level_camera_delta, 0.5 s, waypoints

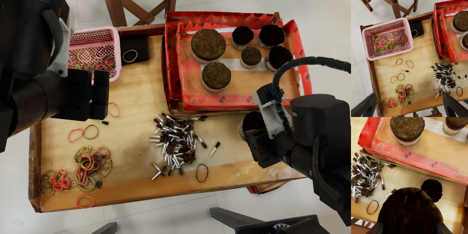R 206 509 121, -19 86 48, 93 0 37, 52. L -137 365 158, 5 86 51, 100 0 -10, 92. Camera 655, 6 96 28, 100 -6 0

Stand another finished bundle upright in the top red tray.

R598501636496539500459 L500500500500500500501
